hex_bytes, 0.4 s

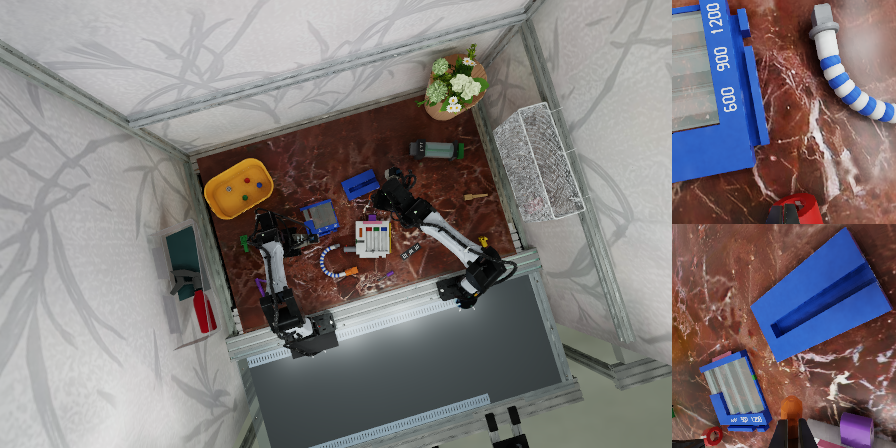R 134 1254 158, -50 83 26, 84 54 -10, 5. L -127 1323 -2, 48 88 1, 13 -6 -99, 0. Camera 1378, 0 100 5, 100 0 0

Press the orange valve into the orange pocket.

67F6B18436318856B2FC28F4AA67888C3768885FFF
